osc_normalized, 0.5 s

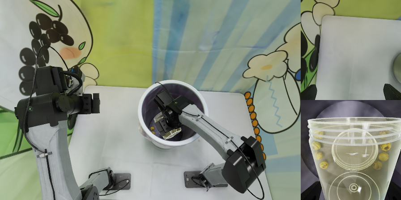R 232 -66 106, 2 -1 -100, 43 -90 2, 92. L 270 272 311, 49 0 -87, 0 -100 0, 92. Camera 13 38 820, 46 -2 -89, -2 -100 0

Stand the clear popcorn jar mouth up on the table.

[-0.051, -0.005, 0.261, -0.014, 0.005, 0.013, -0.90, 0.000, 0.000, 0.000, 0.000, 0.000, 0.000, -1.00]
